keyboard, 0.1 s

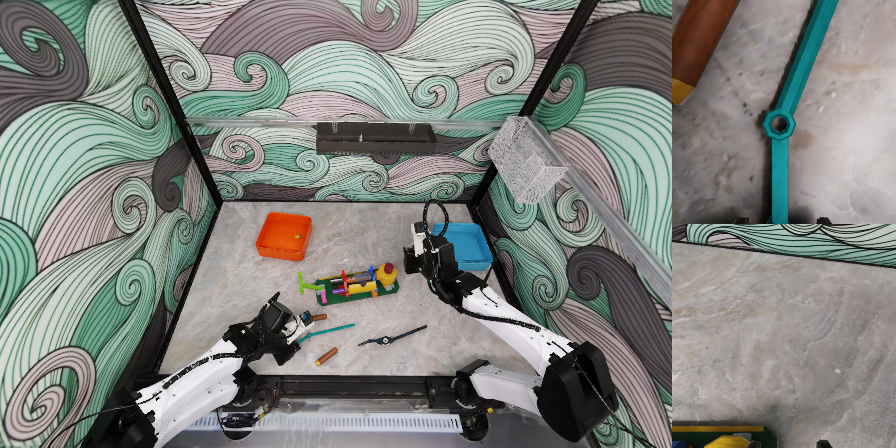R 233 692 487, -17 52 84, 98 0 19, 26. L -119 867 260, 38 89 23, 58 -4 -81, 32. Camera 887, 0 76 65, 100 -1 0

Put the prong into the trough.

L> d1 f2 w1 x1
